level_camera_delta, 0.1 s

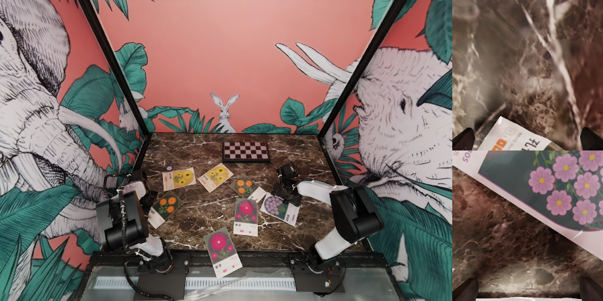R 305 869 416, 12 96 25, 88 1 -48, 89. L -374 864 347, -23 97 3, 12 0 99, 94. Camera 883, 1 77 64, 100 -1 0

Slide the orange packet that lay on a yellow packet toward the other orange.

R493504490499493500501 L502507500501501500500
